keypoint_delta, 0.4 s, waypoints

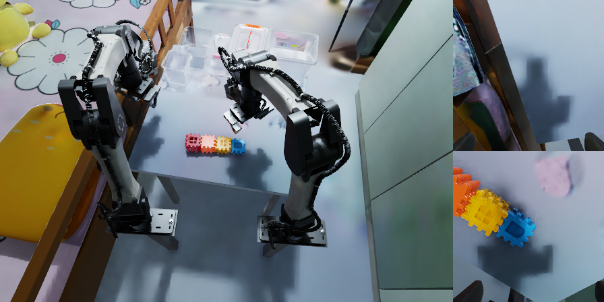R 70 699 463, 0 100 0, 82 0 57, 94. L -280 697 554, 0 100 -1, 92 -1 -40, 94. Camera 828, 0 89 46, 100 0 0

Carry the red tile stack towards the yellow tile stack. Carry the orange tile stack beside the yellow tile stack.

R514500502493501502506501499 L500500500504500498496500502
